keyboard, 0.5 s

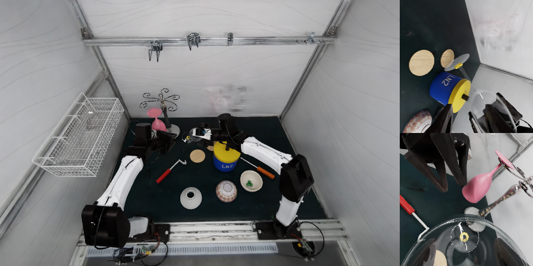R -25 633 513, -90 34 27, 5 -53 85, 70. L -132 639 496, 58 49 65, 24 -87 44, 39. Camera 888, 0 77 64, 100 0 0

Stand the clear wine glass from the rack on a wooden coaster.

R> d1 f43 w24 k20 e15 l9 x6 L> a34 f3 w12 i20 q2 j21 z5
